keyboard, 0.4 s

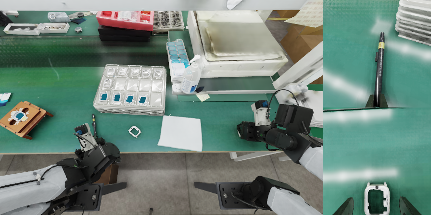R 355 526 182, 3 86 51, 100 0 -6, 59. L -275 552 147, -34 55 76, 92 3 39, 8. Camera 565, 0 88 47, 100 0 0

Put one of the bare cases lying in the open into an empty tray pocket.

R> f11 s1 x1 L> a1 r3 w1 i1 j1 x8
